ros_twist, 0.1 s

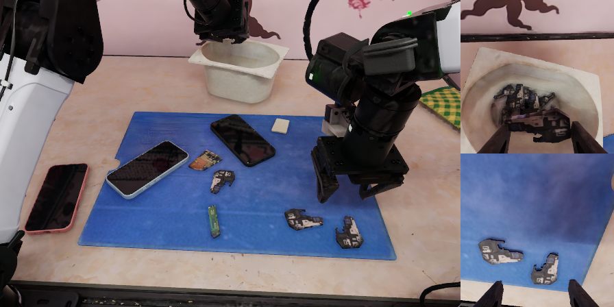R 175 -161 69, 6 4 -100, 11 -99 -3, 61. L 557 19 152, 60 -31 -74, -20 -95 24, 56. Camera -154 -1 445, 74 3 -68, 4 -100 0

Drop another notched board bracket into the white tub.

right_twist: {linear: {x: -0.023, y: -0.009, z: -0.019}, angular: {x: -0.01, y: -0.02, z: 0.04}}
right_gripper: {position: 0.062}
left_twist: {linear: {x: 0.000, y: 0.000, z: 0.000}, angular: {x: 0.00, y: 0.01, z: 0.02}}
left_gripper: {position: 0.075}
